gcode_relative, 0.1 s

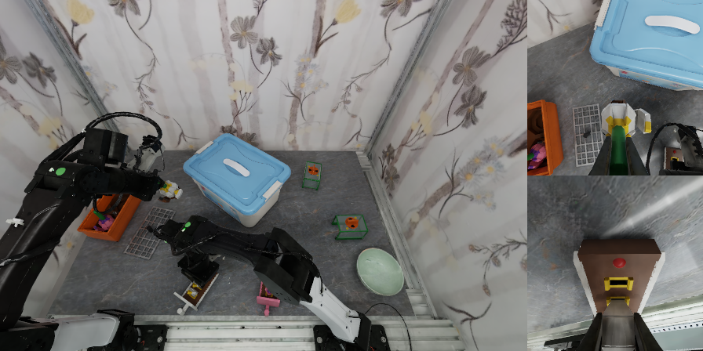R 144 132 48, -29 15 -95, -50 -87 2, 27. L 333 224 296, 57 -21 -79, -41 -91 -5, 14. Camera -57 -60 803, 63 -1 -77, 0 -100 1

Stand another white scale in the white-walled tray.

T1 G91 G1 X0.3 Y-0.4 Z1.1 A0.0 B0.0 C0.0 S24.3
T2 G91 G1 X0.0 Y0.0 Z0.0 A0.0 B0.0 C0.0 S0.0
